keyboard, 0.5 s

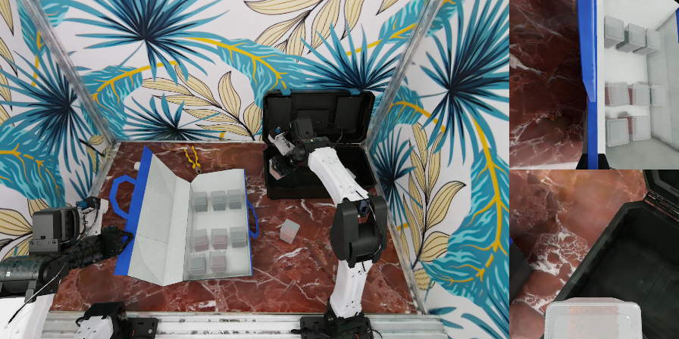R 94 708 586, -34 82 46, 81 0 59, 51. L -315 639 286, 34 73 60, 88 -47 7, 5. Camera 884, 1 78 62, 100 -1 0

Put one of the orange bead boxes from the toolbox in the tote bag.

R> a50 r11 s27 q9 x11 L> x5
